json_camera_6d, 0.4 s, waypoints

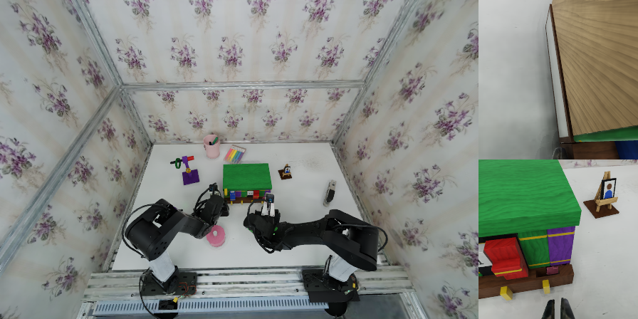R 122 204 876, 12 -45 89, 99 11 -8, 9. L -82 205 949, 22 -20 95, 96 -12 -25, 0. Camera 884, 0 -64 -77
{"right": {"position": [0.122, 0.204, 0.876], "rotation": [0.060, -0.889, -0.454, 0.991, 0.106, -0.076], "gripper": 0.009}, "left": {"position": [-0.082, 0.205, 0.949], "rotation": [-0.169, -0.971, -0.169, 0.960, -0.123, -0.250], "gripper": 0.000}}

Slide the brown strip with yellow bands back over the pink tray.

{"right": {"position": [0.128, 0.207, 0.875], "rotation": [0.034, -0.892, -0.450, 0.991, 0.087, -0.099], "gripper": 0.009}, "left": {"position": [-0.075, 0.208, 0.948], "rotation": [-0.166, -0.974, -0.157, 0.956, -0.119, -0.268], "gripper": 0.000}}
